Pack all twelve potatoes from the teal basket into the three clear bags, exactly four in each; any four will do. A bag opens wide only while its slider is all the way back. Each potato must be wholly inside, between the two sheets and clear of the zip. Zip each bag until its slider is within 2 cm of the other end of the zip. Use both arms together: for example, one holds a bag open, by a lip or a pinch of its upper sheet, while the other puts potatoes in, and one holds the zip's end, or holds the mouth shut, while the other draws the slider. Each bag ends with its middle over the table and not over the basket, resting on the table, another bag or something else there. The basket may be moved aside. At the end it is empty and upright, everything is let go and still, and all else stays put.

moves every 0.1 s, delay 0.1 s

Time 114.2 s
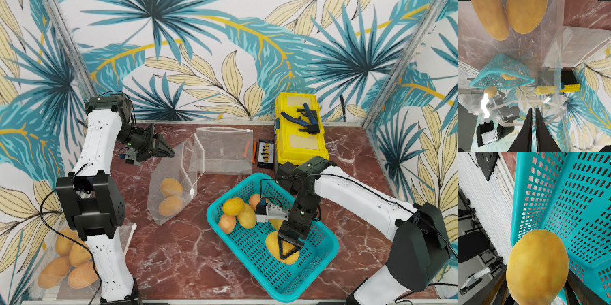C551 R542685314471583452542556571068 L462661375571569508496492600004

R507487498
R507488499
R506488499
R506488499
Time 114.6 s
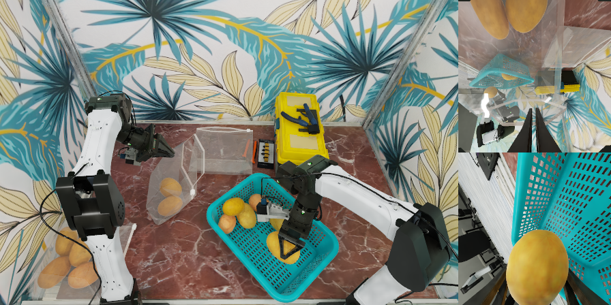C551 R542684314471583451542556571068 L462661375571569508496492600004

R505490499
R504492499
R502496499
hold
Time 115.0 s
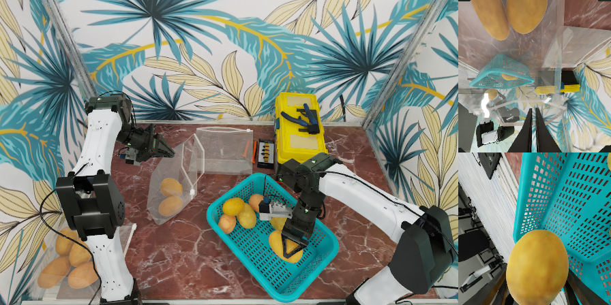C551 R543681313471583452541556572068 L462661375571569508496493600004

hold
hold
hold
hold
hold
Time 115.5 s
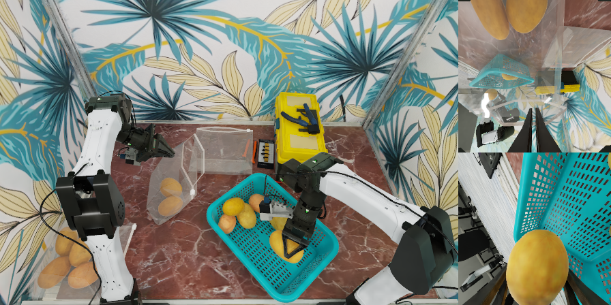C551 R544681313472583452541556572068 L462661375571569508496493600004

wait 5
R483489518504503508490
R467477535508507515490
R452468550511510521490
R445467554509512525490
